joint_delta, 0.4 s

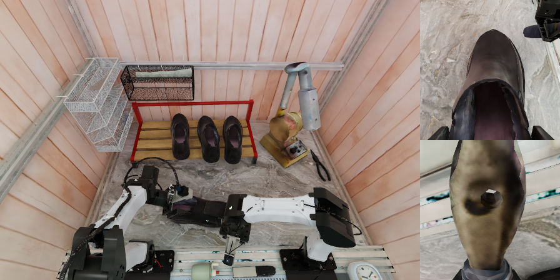R joints 74 101 69 -65 -4 -88, 68 -30 60, -10 -9 -99, 30 95 -12, 33. L joints -4 70 36 -50 56 82, 178 153 115, 2 -83 -56, -100 -2 -1, 68. Camera -120 78 871, 64 -2 -77, -1 -100 1

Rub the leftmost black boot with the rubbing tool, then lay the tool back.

R501484499498498511467 L499502497491481510459
